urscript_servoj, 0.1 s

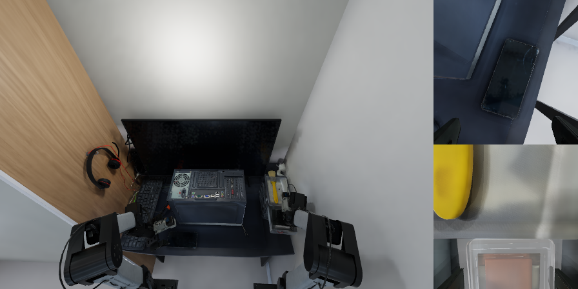R joints -15 96 35 -8 -4 -11, 301 -320 122, 37 -2 -93, -6 -100 0, 77. L joints 22 93 31 -30 32 93, 212 240 124, 17 -50 -85, -94 -34 1, 90. Camera -44 -24 984, 70 4 -71, 4 -100 -2
servoj([-0.2687, 1.6702, 0.6193, -0.1449, -0.0748, -0.1946]) # right
rq_move(42) # right
servoj([0.3886, 1.6208, 0.5348, -0.5221, 0.5568, 1.6182]) # left
rq_move(7) # left

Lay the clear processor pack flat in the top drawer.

servoj([-0.2636, 1.6715, 0.6082, -0.1485, -0.0708, -0.2002]) # right
rq_move(0) # right
rq_move(5) # left
